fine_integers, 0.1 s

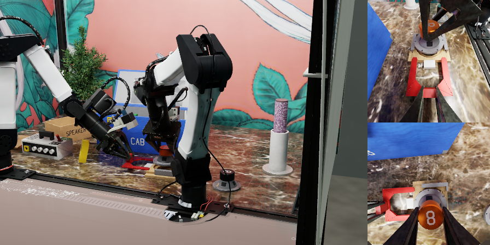R 198 -147 71, 41 0 -91, 0 -100 0, 42. L 189 -24 38, 4 -78 -62, -100 -6 0, 22. Camera -973 -642 518, 90 34 -27, 35 -94 0
19808,-14738,7144,30731,-70,6502,4217,18940,-2419,3825,17396,-16395,8358,2216

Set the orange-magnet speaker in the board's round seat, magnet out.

19773,-14826,6923,30740,-87,6475,0,18934,-2409,3806,17401,-16397,8349,0
